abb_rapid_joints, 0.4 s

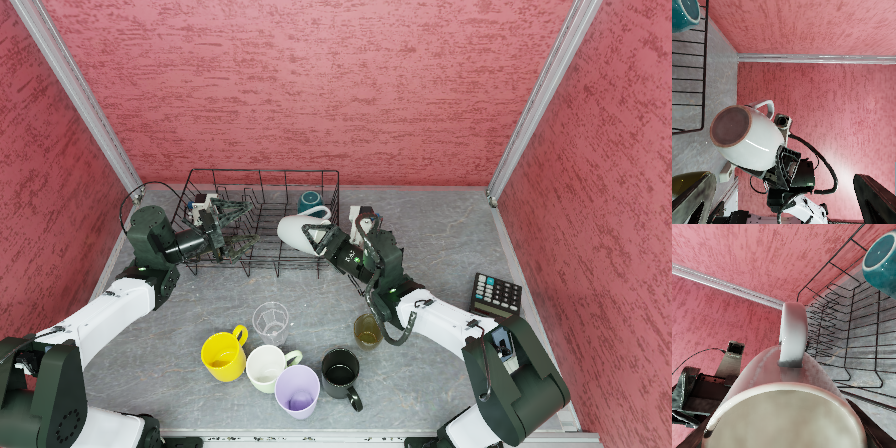R joints 30 88 48 34 -20 65, 379 -18 238, 64 76 -11, 22 -32 -92, 79. L joints -8 83 51 31 55 -89, 377 111 284, 45 -89 -3, 3 -3 100, 97. Camera -107 -58 879, 63 -1 -78, 0 -100 1
T_ROB_R: MoveAbsJ [30.4,88.0,48.4,33.8,-19.7,65.5], vmax, fine, tool0;
T_ROB_R: g_MoveTo 78.9;
T_ROB_L: MoveAbsJ [-8.1,83.2,50.6,30.8,55.5,-88.8], vmax, fine, tool0;
T_ROB_L: g_MoveTo 97.4;

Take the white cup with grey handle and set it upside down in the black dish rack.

T_ROB_R: MoveAbsJ [31.1,87.8,47.3,43.0,-18.9,66.7], vmax, fine, tool0;
T_ROB_R: g_MoveTo 38.0;
T_ROB_L: MoveAbsJ [-8.3,83.5,48.5,29.8,53.6,-91.2], vmax, fine, tool0;
T_ROB_L: g_MoveTo 97.8;
